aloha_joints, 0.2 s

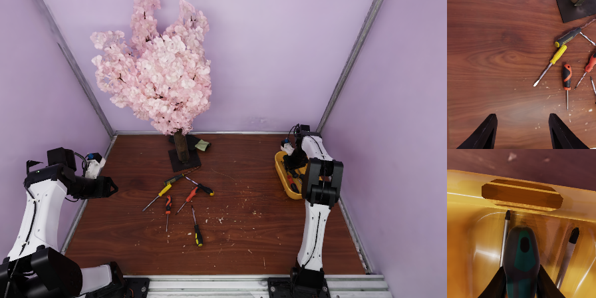R joints -9 137 116 -60 -4 -27, 491 -375 23, 13 5 -99, 31 -95 -1, 28. L joints 22 75 70 -66 17 18, 274 363 191, 42 -16 -89, -1 -98 18, 55. Camera -125 -54 860, 66 0 -75, 0 -100 0
[0.387, 1.302, 1.226, -1.154, 0.297, 0.308, 0.63, -0.166, 2.389, 2.022, -1.048, -0.066, -0.472, 0.31]

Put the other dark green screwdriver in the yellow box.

[0.387, 1.302, 1.226, -1.154, 0.297, 0.308, 0.64, -0.157, 2.392, 2.032, -1.056, -0.077, -0.485, 0.00]
